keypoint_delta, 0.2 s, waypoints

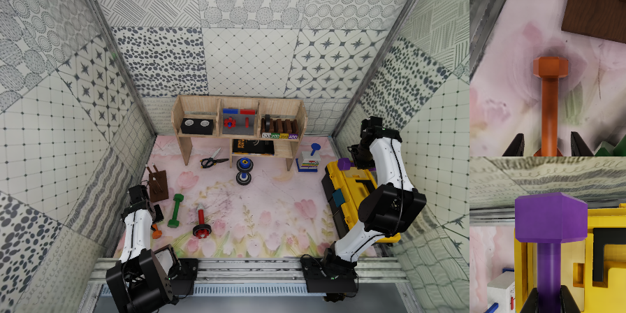R 539 649 480, 37 91 19, -1 21 -98, 20. L -351 815 299, -26 94 23, 85 12 51, 43. Camera 881, 1 78 62, 100 -1 0

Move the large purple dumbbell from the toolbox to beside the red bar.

R459448465487500503495493542 L500500500504500503496499498
